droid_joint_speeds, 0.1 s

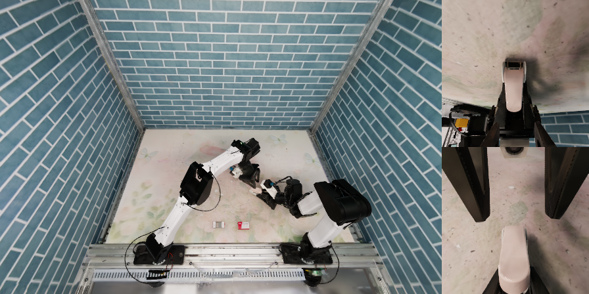R joints 9 98 14 44 -42 -29, 271 -148 16, 46 75 -48, 85 -53 -2, 26. L joints -45 140 128 -69 33 -107, 294 -118 82, -30 -47 -83, 86 -52 -1, 36. Camera -133 65 884, 63 -1 -77, -1 -100 1

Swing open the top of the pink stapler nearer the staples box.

[0.00, 0.00, 0.00, 0.00, 0.00, 0.00, 0.82, -0.04, -0.01, -0.07, 0.08, -0.01, -0.04, 0.61]
